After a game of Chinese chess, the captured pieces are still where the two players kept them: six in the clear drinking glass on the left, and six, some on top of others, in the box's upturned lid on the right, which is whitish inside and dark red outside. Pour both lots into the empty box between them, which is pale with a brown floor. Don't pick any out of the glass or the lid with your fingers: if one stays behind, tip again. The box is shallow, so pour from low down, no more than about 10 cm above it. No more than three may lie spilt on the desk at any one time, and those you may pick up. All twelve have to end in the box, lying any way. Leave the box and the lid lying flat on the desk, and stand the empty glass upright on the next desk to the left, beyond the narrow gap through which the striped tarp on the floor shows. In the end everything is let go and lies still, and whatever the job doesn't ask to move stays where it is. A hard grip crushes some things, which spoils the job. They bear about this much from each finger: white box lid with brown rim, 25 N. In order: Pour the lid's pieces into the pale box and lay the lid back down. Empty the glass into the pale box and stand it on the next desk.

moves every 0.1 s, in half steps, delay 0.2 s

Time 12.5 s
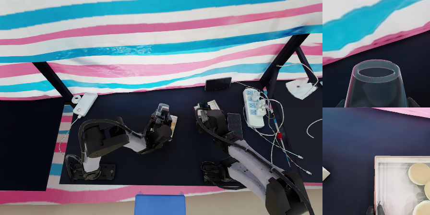C562 R546709345474565571594499535003 L501709353516526595597516479060

R435486473493502502500 L472410514471498474490
R412476466494508505500 L437414505463498478490
R403470461494514505500 L416418499459500478490
R399468460494518506500 L398424491454502481490
R398466464496522507500 L390432484450506484490
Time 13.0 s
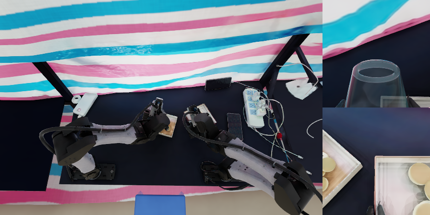C562 R531708337468570564590502543003 L490701353512551585596515477060

R398466464497524510500 L386442476447508489490
R394468462497522510500 L388442471446512491490
R393468462496520511500 L387438466447516494490
R389468461496520511500 L386438464449520494490
R386470457496518511500 L383444465453522498490
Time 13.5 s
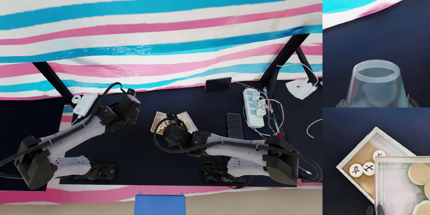C562 R506703325469574559591506541003 L457695347505583556597511476060

R384472455495516509500 L384452468456526499490
R393472460493514510500 L380466475463528499490
R402472465489514513500 L378482482466528502490
R430468484480516517500 L370498486467530504490
R449470494469516518500 L363504488468530507490
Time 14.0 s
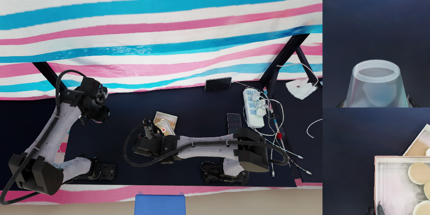C562 R481698314468577555592512537003 L425690338500598519596505472060

R474468511458516520500 L356506490470530507490
R486470523451516522500 L349508488469528511490
R499472531446516525500 L342510483468528515490
R500470527445514527500 L335510479465526518490
R502464526444512531500 L331510476462524520490
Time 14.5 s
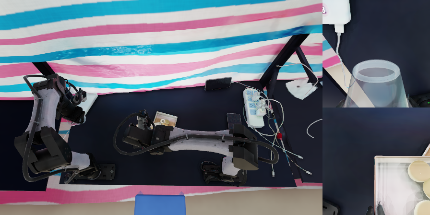C562 R474691316463584541593530522003 L395695335497600493593501464060

R504458527445510535500 L328510475462522520490
R508456528446508537500 L330510473462520521490
R511456526446508539500 L330510473462520521490
R512458527447506540500 L357518476467516519490
R514460528447506542500 L379526476472514516490
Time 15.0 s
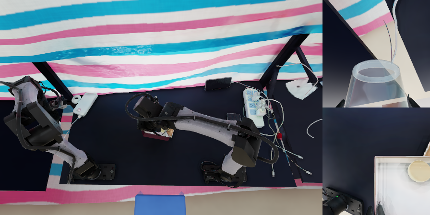C562 R477688326453586517587549496003 L362701330486594469589499454060

R516464528448506544500 L423536480479510512490
R519474527448506544500 L452542487487506508490
R526490523448504544500 L476544488492502506490
R533506517445504541500 L493550481492500499490
R535516515443502541500 L498542479490498497490
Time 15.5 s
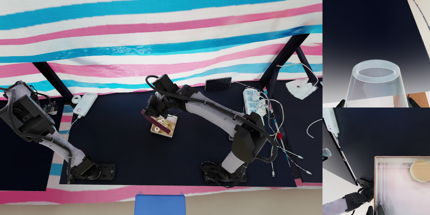C562 R481682338432573499570565470003 L344711330475588460585501448060

R535522515443502541500 L498528479492498498490
R534528511444500537500 L497514482494498500490
R532528504447498534500 L495504482494498500490
R526522498455496530500 L495500482494496500490
R520518496460494527500 L497500484494496498490
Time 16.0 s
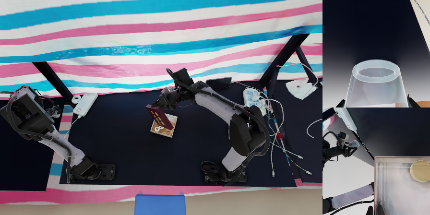C562 R489684347415551488549569447003 L344718329475588459585500447060

R519518493465494525500 L497500484496496499490
R518520495466494523500 L496502486
R519522493466494521500 L495502488
R518522495466494521500 L499502491
R518524495468496521500 L499500496
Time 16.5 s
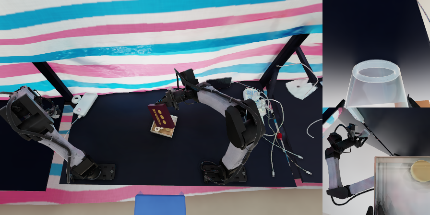C562 R492686351408534481538566435003 L343718328475587459585500448060

R520524496466496521500 L501500496
R521524492463494518500
R519526491464494516500
R516522488471494512500
R516522484470494507500
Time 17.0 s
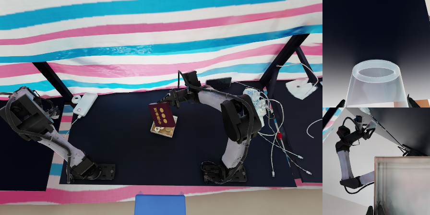C562 R494688354404519478530564429003 L343718327475587458586500448060

R514520483478496503500
R511518485482496503500
R511518487485498501500
R510518488487498500500
R510520488487498500500
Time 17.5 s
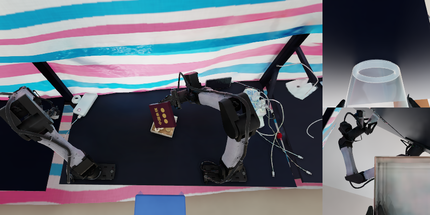C562 R495688354404514475528559425003 L343718327475587458586500448060

R507516492491498501500
R504510493
R501504496
hold
hold
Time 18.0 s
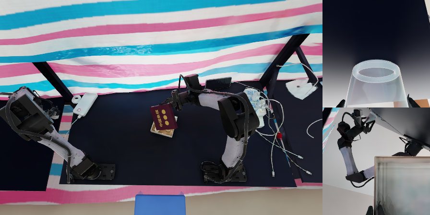C562 R496691352404512474528555422003 L343718327475587458586500448060

hold
hold
R498496499503500497500 L502500501500500500533
R496494499 L502500501500500500533
R488476498518500491500 L501502503500500500519
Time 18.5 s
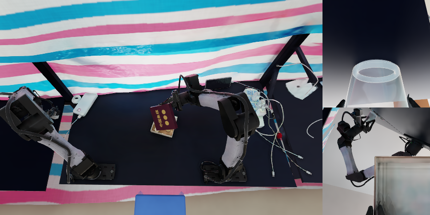C562 R496691352404512474528554421003 L343718327475587458586499448066

R480458498530502484500
R468432494552500476500 L501500503
R458408487567496473500 L501498503
R459406483580494467500 L501484503
R471420485584494461500 L499470504
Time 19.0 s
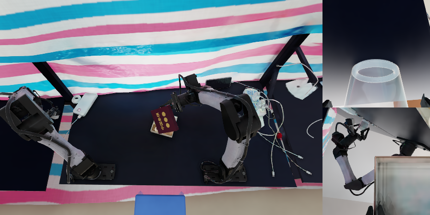C562 R495689348407523473535547419003 L343718327475587457586499448091

R493444489585494456500 L495442509
R508458494587492452500 L486414517506500506500
R526472498590488449500 L483402522510500509500
R535478501592486449500 L481398521513500512500
R545486504592484447500 L483414520514500515500
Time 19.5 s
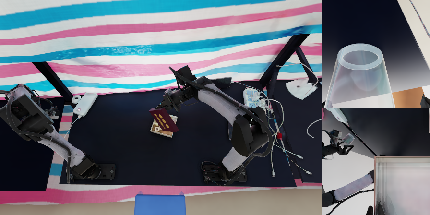C562 R493680341420557481556560443003 L345712325480586452585491449091

R551492506592484447500 L486432519513500512500
R561504507590484447500 L489452515511500512500
R572520504587486444500 L489464515510500509500
R589542511585486443500 L489468513510500509500
R603552520585484445500 L489468513510500509500
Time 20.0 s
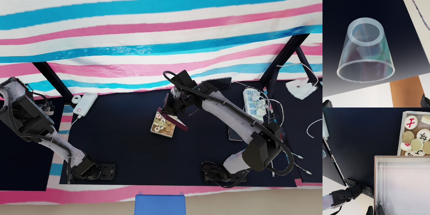C562 R500681337442581506579558480003 L344703326479586453585493449091

R623564529584482447500 L489470513510500509500
R635570530584480447500 L489470513510500509500
R644576535581478448500 L493474510510500509500
R651580540578478447500 L496482507506500506500
R639576538568480450500 L497492503
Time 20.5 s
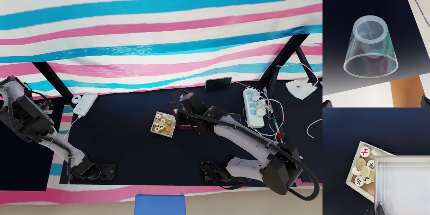C562 R519696338460582542592537514003 L343700327477586455586496448091

R623576529557480451500 L497500503
R586566519542484459500
R560562509529486467500
R532552504516488476500
R519550500508492482500
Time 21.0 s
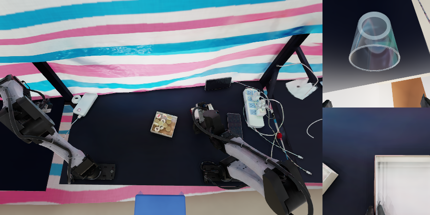C562 R542714344471566569595509531003 L343698327476587457586499448091

R507534498504494489500
R506520500502498492500
R506508502502500494500
R506504500
R506500500
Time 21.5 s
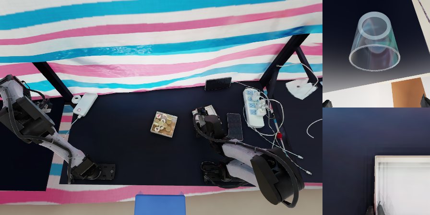C562 R545722344473565570594501535003 L343698327475587457586499448091

R506500500
R506500500
R506500500
R506500500
R506500500
R504500499
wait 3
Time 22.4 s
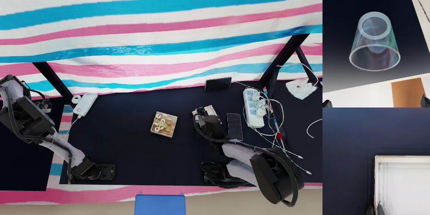C562 R545722344473565570593500536003 L343698327475587457586499448091

hold
R502500501501502498540
R502500501501502498540
R499496504502500501527
R497496503502500501508
R495496503
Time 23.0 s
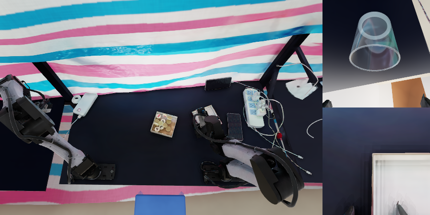C562 R546723344475566571594499535044 L343698327475587457586499448091

R497496503
R499496504
R497496503
R497490503
R497484503
R496458505
R494434511
R489400513509500505500
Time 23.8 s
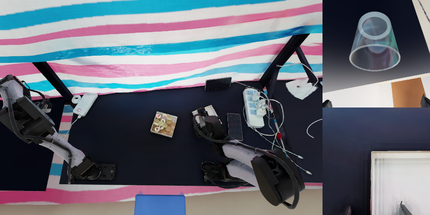C562 R547723343475567570594499535049 L343698327475587457586499448091

R485376514513500506500
R482372492513500506500
R477374474510500507500
R481388460510502507500
R486398458510504507500
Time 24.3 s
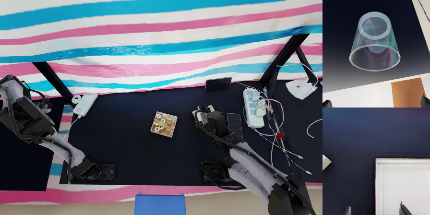C562 R546708339475569568593498536049 L343698327475587457586499448091

R493420470510506507500
R497436484510508507500
R499456496506510506500
R499466502506508506500
R498470506506506506500
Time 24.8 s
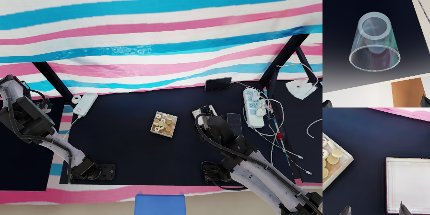C562 R544694331473567570593498538049 L343698327476587457586499448091

R498474506505504504500
R497474503505502504500
R495474503505500504500
R497480503
R497488501
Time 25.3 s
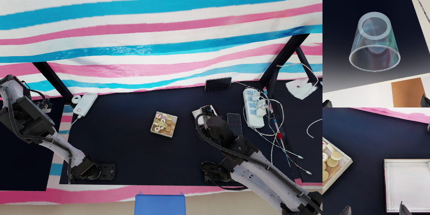C562 R544692331475565571594498535049 L343698327476587457586499448091

R500494500
R500498500
hold
hold
hold
